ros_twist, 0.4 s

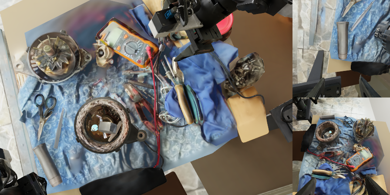R 278 -90 277, 4 69 -73, 100 -7 -1, 76. L 158 320 129, 12 -23 -97, -1 -97 23, 54. Camera 85 69 1036, 15 -8 -99, -47 -88 0

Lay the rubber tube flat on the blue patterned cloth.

right_twist: {linear: {x: 0.000, y: 0.000, z: 0.000}, angular: {x: 0.00, y: 0.00, z: 0.00}}
right_gripper: {position: 0.076}
left_twist: {linear: {x: 0.000, y: -0.001, z: 0.001}, angular: {x: 0.00, y: -0.01, z: 0.00}}
left_gripper: {position: 0.054}
